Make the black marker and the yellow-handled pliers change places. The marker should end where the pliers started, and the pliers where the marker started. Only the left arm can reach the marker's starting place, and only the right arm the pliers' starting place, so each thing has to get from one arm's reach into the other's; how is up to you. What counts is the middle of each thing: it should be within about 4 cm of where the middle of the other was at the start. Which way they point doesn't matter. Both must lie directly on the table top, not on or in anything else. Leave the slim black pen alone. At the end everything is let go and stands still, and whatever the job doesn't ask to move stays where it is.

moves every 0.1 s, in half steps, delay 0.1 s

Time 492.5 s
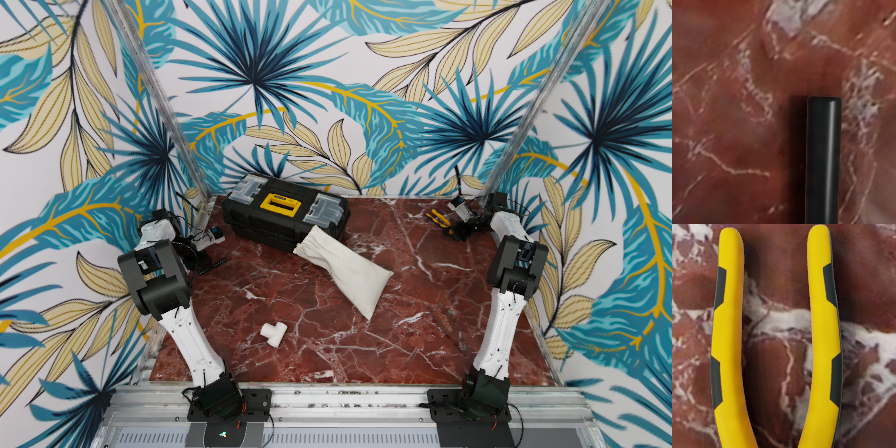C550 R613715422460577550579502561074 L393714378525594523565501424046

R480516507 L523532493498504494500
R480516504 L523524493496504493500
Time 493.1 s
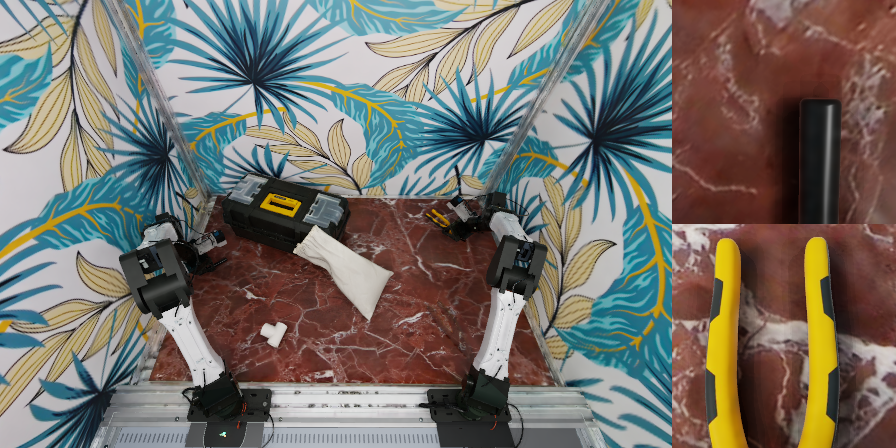C550 R612715423459576551579501562074 L394717378526594522565500424046

R489516499 L522508494498502494500
R495516497 L520508496
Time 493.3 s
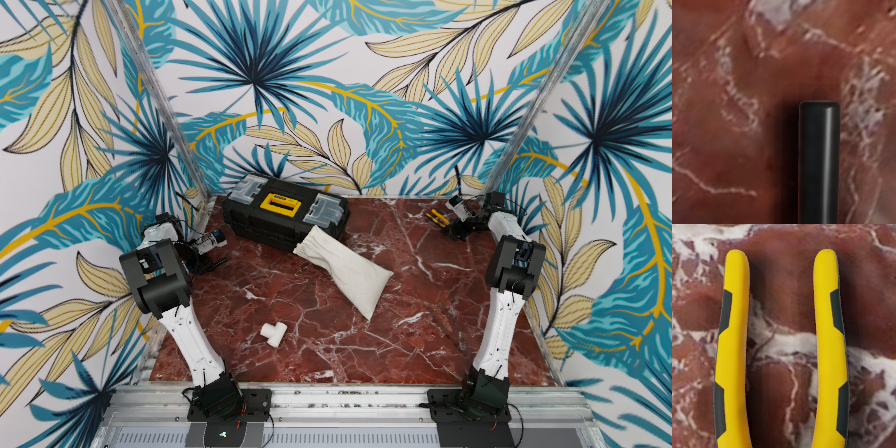C550 R611715424458575551578501562074 L395717378526594522564500423046

R496516495494502500500 L514506495
R498514494493502498500 L509506495
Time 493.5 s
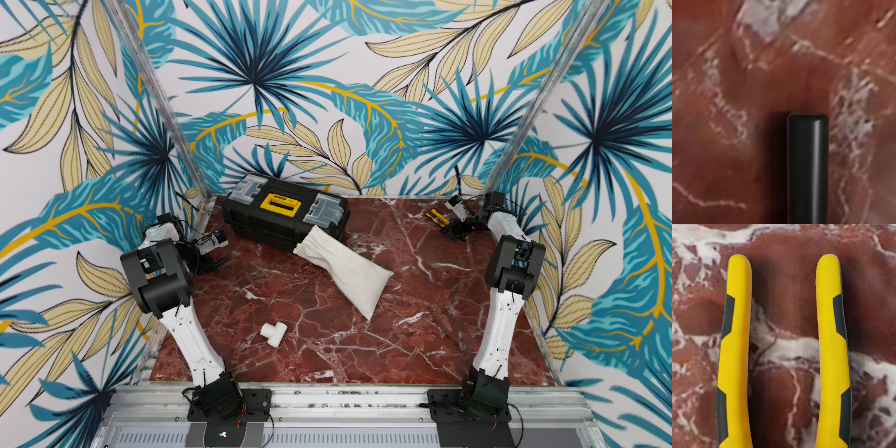C550 R611715424458575551578501562074 L395718378527594522564500423046

R498514494493502498500 L506506495
R499514493493502498500 L506506495
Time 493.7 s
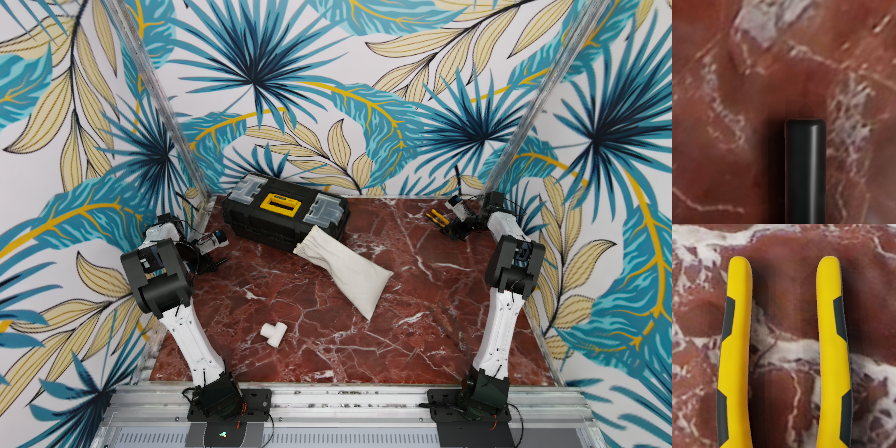C550 R611715424458575552578501562074 L396718378528593522564499423046

R499514493493502498500 L506506495
R499514493493502498500 L505506493
R499514493494502500500 L505506493
R499514493 L505506493
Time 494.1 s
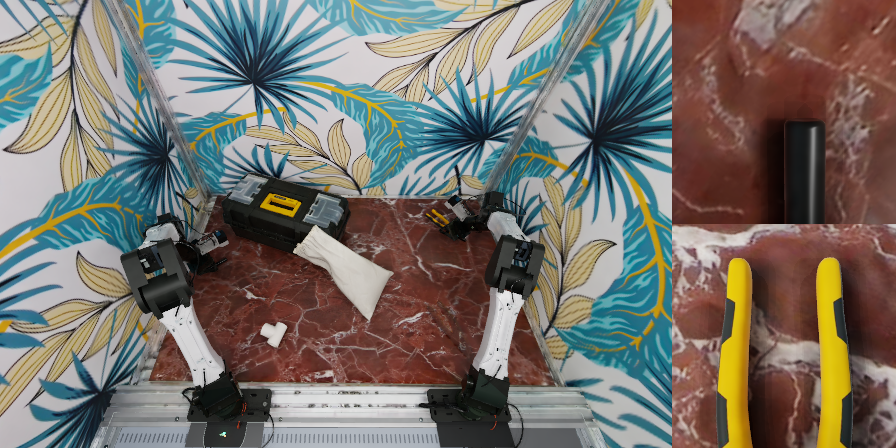C550 R611715424458575552578501562074 L396717378528593523564500423046

R500512494 L503506495
R501514492 L505506493
R502514493 L505504493
R502514493 L503506495
R501512492494500500460 L505506493497500500460
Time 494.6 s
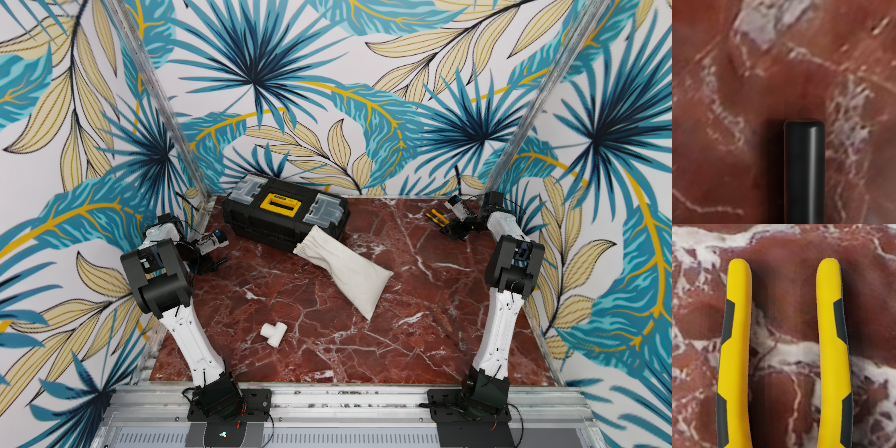C550 R611715424458575552578501562074 L396717378528593523564500423046

R502514493494500500460 L505506493497500500460
R502512493496500498460 L500506494496500501474
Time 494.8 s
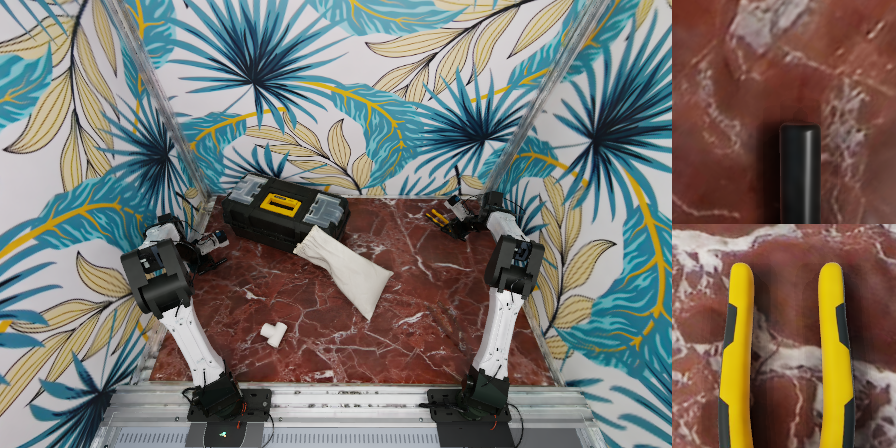C550 R610715424458575551578501563041 L396718378529593523564500423012

R506510492496502498460 L500506494496500501488
R506512492496502498460 L500504494496500501489
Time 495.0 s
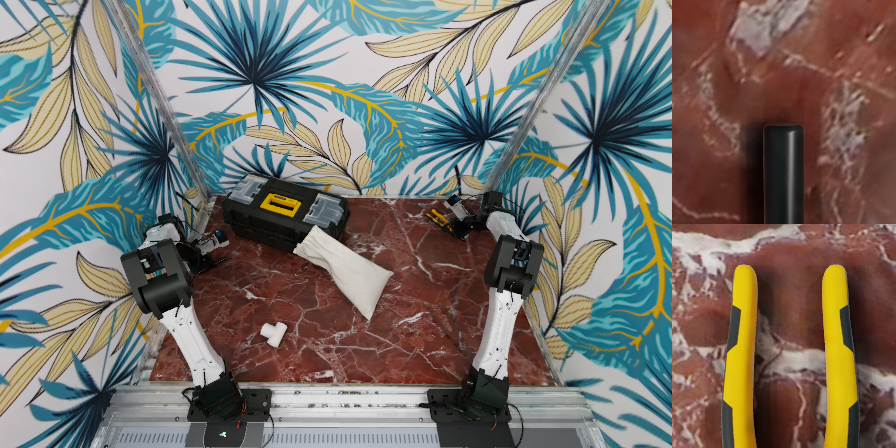C550 R610715424458575551578501563041 L396718378529593523564500423012

R506512492496502498460 L500504494496500501489
R502490485492502499490 L507478483490500498490
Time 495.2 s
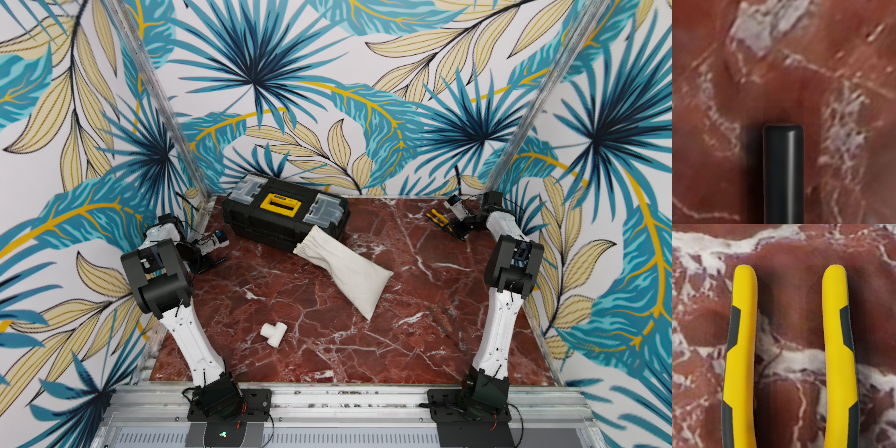C550 R610715424458575551578501563041 L396718378529593523564500423012

R497468476487502501490 L516452473486498496490
R487434467490502501490 L529420469489498496490
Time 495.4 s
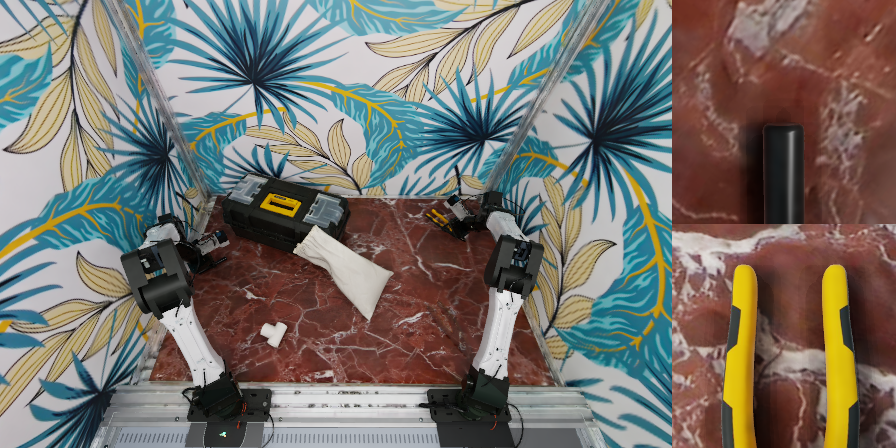C550 R610715424458575551578501562041 L398717376530593520563496423012

R477400459494502500490 L534386478498496501490
R468380451 L530370492509498508490
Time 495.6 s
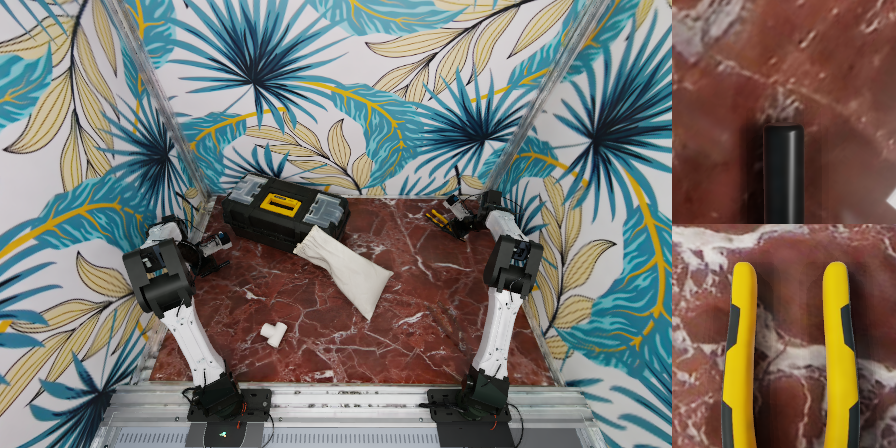C550 R609715423460578549579503562041 L402715373533593514563489423012

R459360448504500502490 L527366497518498511490
R473362473514498501490 L513402499516498510490
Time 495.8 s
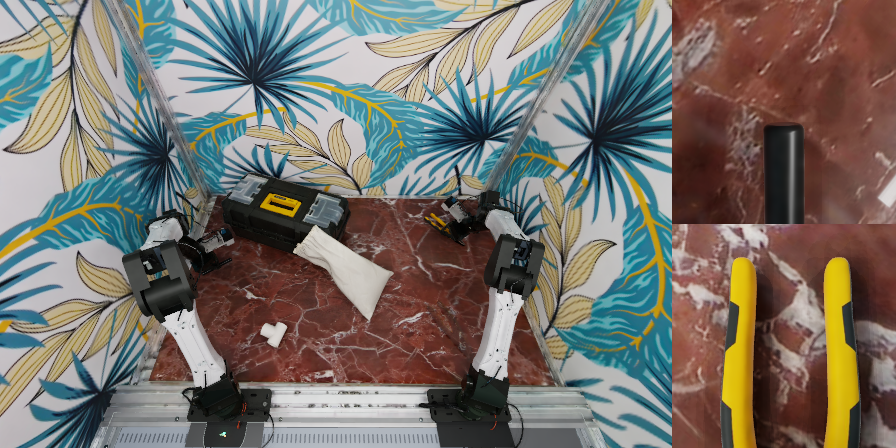C550 R605714415459582541579509561041 L405706373531594517562493422012

R493368501524500500490 L499440498511496506490
R510374523531500499490 L490466501505496503490
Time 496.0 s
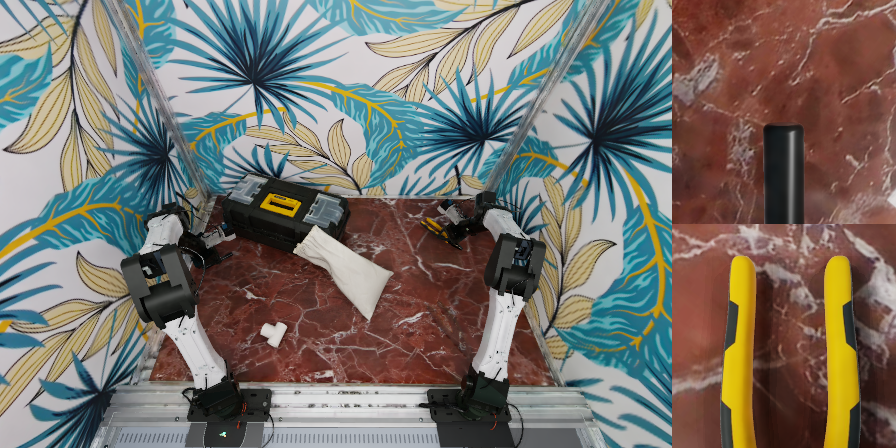C550 R601712412458583537578512562041 L407702372530594518562495422012

R517380528533502498490 L487472503505496503490
R515378529534502499490 L486470505507496505490
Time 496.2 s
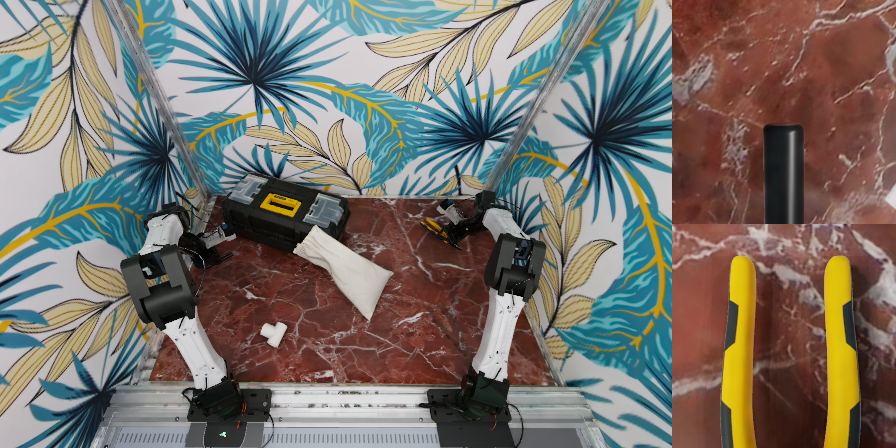C550 R602712412458583537578512561041 L407702372531594518562494422012

R516378531534502499490 L485470508508496506490
R514382531534500499490 L487472509508496506490
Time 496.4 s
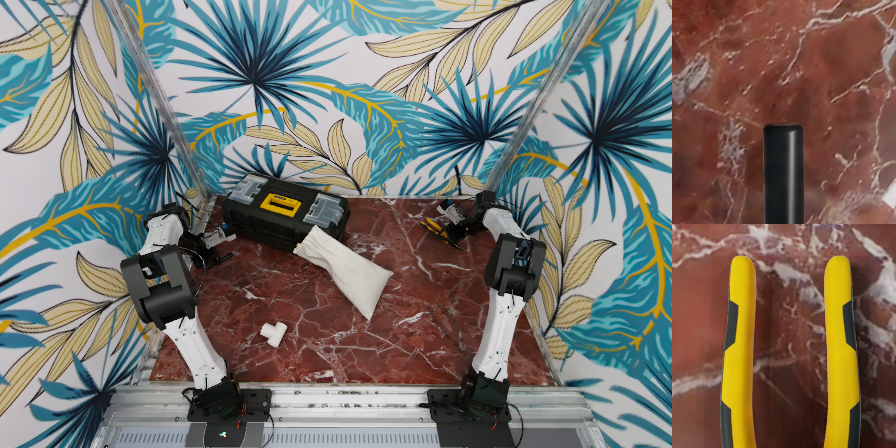C550 R602711412459583538578511561041 L407702372531594517562494422012

R509394529531500499490 L487472509508498506490
R507418523524498500490 L489474509508498503490
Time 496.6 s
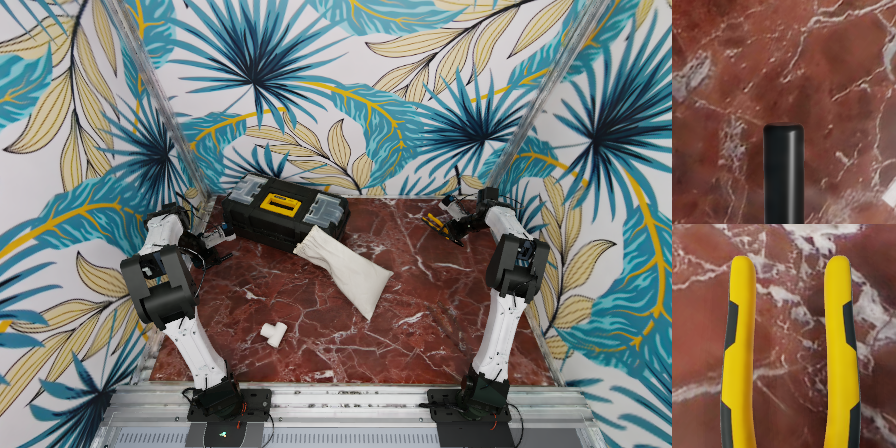C550 R602704414459580543579507562041 L407701372530594518563495422012

R503448516517498501490 L491480508505498503490
R499476508508498501490 L494492502
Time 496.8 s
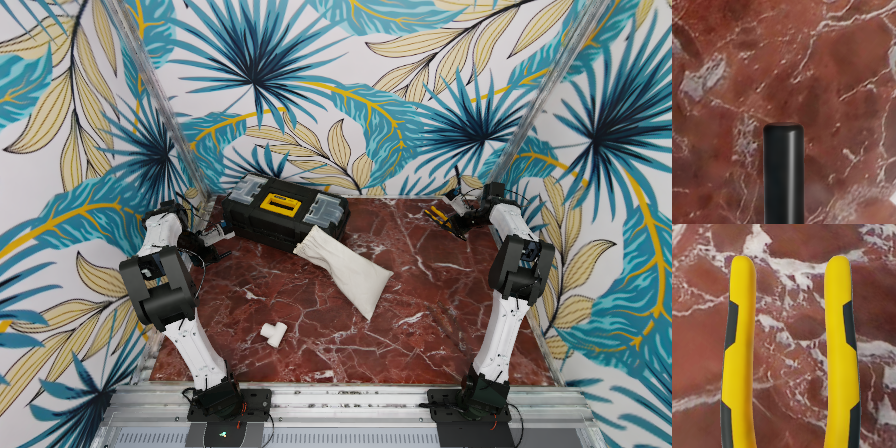C550 R603698415459578548579503562041 L406698373528594521563498422012

R498492504
R500496503
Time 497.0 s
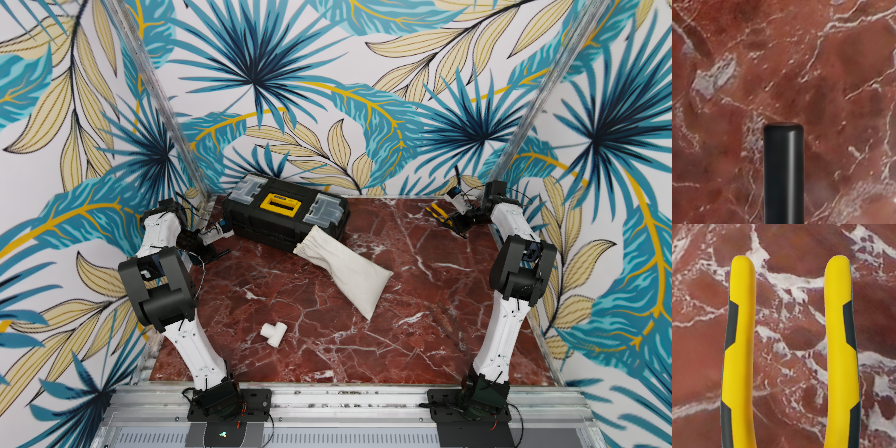C550 R603698416459577549578503562041 L406698373528594521563499423012

hold
R500496503
R501496502
hold
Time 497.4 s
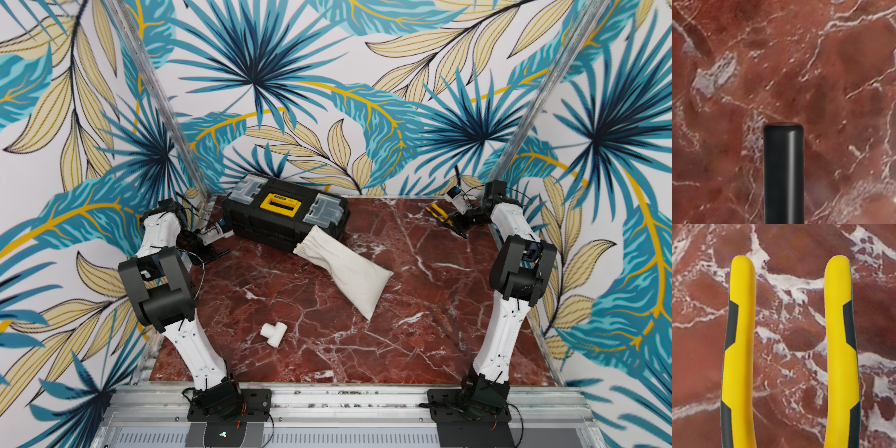C550 R603698416459577549578503562041 L406698373528594521563499423012

hold
hold
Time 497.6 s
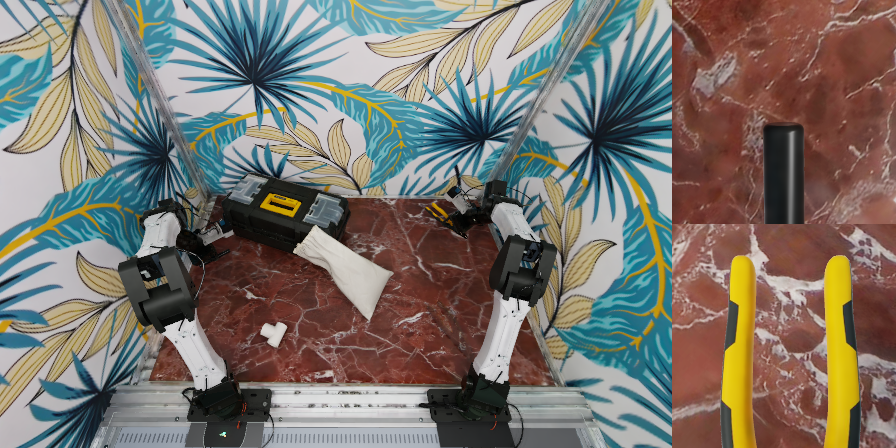C550 R603697416459577549578503562041 L406698373528594521563499423012

R488502481500494500490 L525506492500506500490
R477504459500486500490 L548510482500510500490
R461502425498478501490 L590508466500516500490
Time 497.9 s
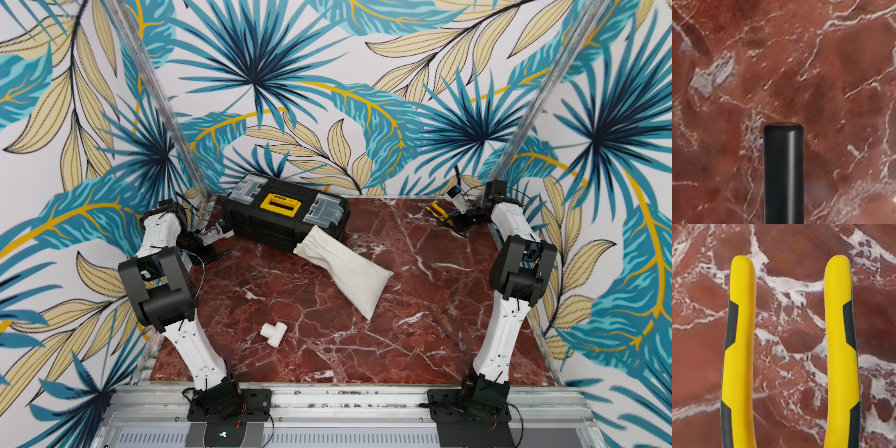C550 R602697414458577549577502563041 L407699371528594520563497423012

R448500402498472501490 L619500462503522500490
R438494381498468501490 L643492457504528502490
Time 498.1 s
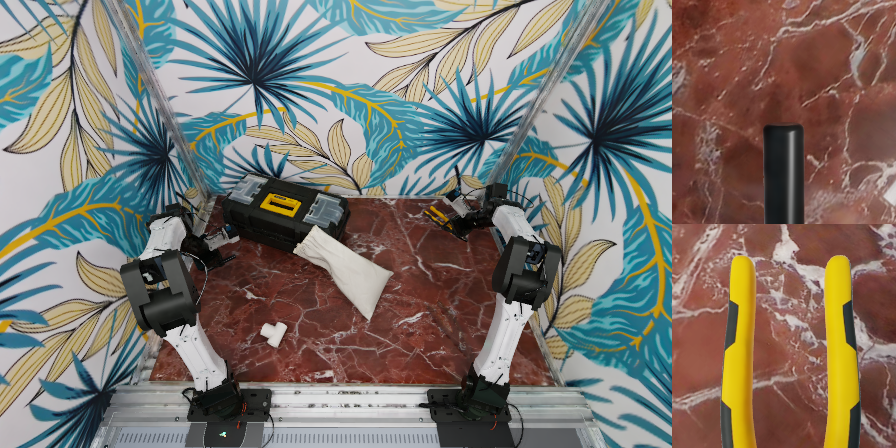C550 R600696407455577546574503567041 L416699367530594517559496419012

R430490369498464501490 L648490453506528500490
R426486365498462501490 L652494449503526500490
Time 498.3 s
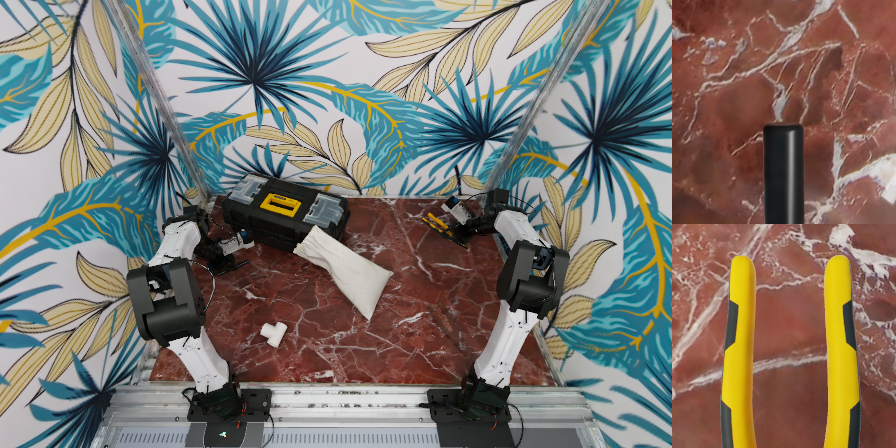C550 R596694398453577543569502572041 L429698362531594515551497414012

R421488365497462503490 L651496447503526500490
R426494373494464502490 L651498447503524500490
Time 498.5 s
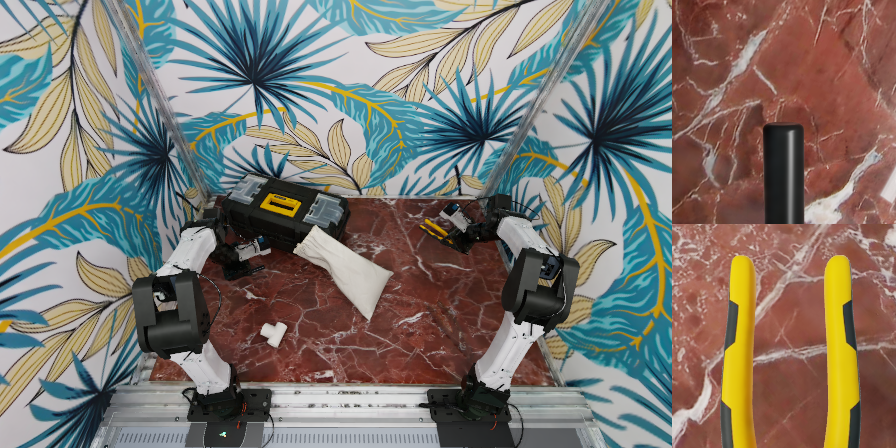C550 R591690389450576541562499578041 L442697357532594511543496410012

R432502384491468505490 L649498449503524500490
R448508407490476504490 L649498449504522499490
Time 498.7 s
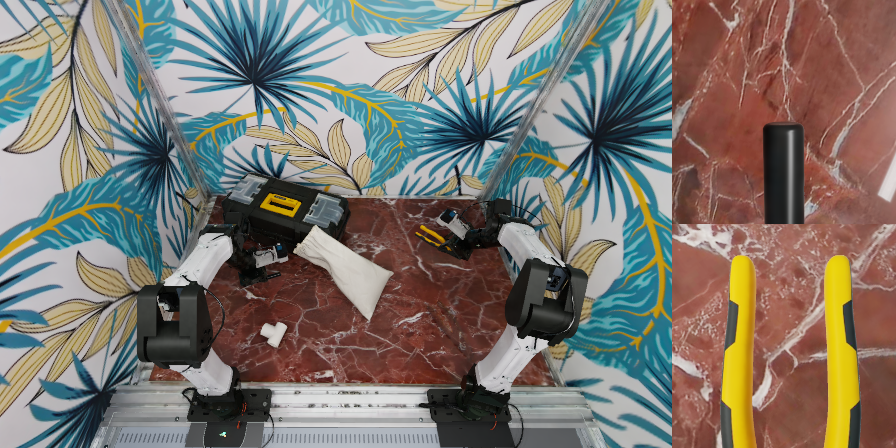C550 R586687381447576538556498583041 L455696352533594509535497406012

R458514422488482505490 L651498450504522499490
R470520444488488505490 L653498450504522499490
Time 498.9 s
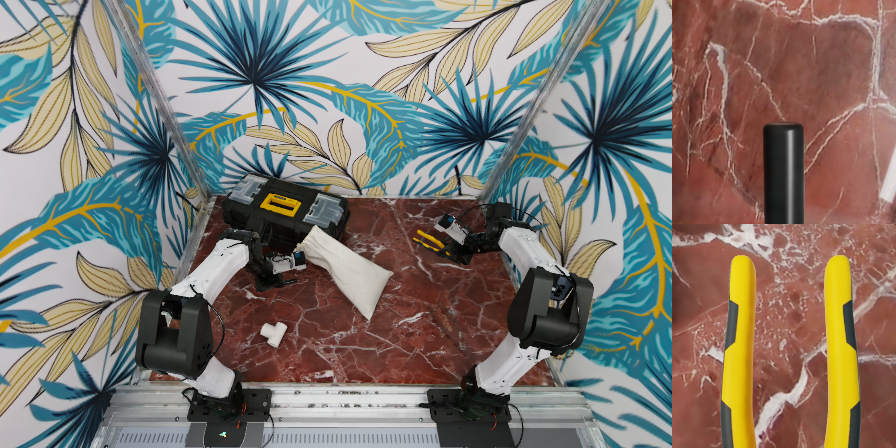C550 R584686377446576537552497585041 L467696347534594506526497404012

R476526460486492505490 L655498455504522499490
R481530469486494505490 L656496459504524499490
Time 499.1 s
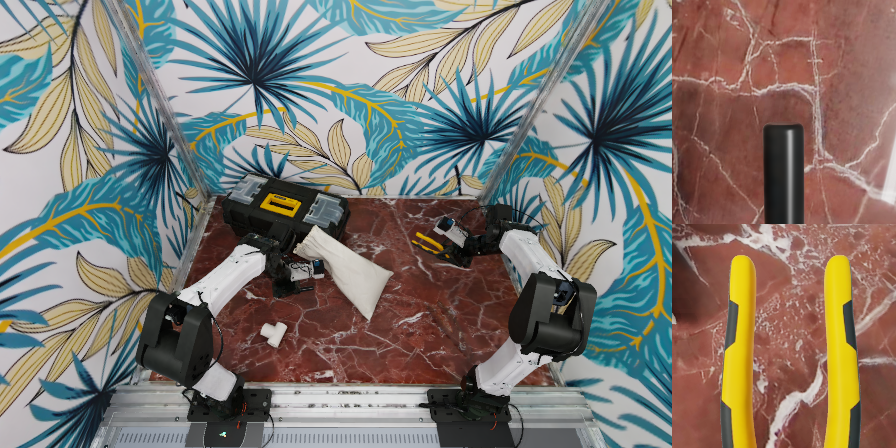C550 R583685375445575536551496586041 L480695341534594503517497402012

R482530471486496505490 L659494469504524499490
R483532472484496506490 L664494481502524499490
